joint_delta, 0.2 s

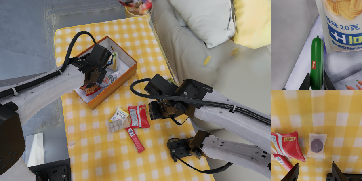R joints 38 75 49 -62 0 41, 160 -179 77, 2 3 -100, -4 -100 -3, 57. L joints -38 120 84 -32 -24 -2, 415 76 39, 52 11 -84, -42 -83 -37, 21. Camera 90 -17 612, 32 -15 -93, -19 -98 9

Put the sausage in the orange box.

R500501498502505501499 L504514484506491497509
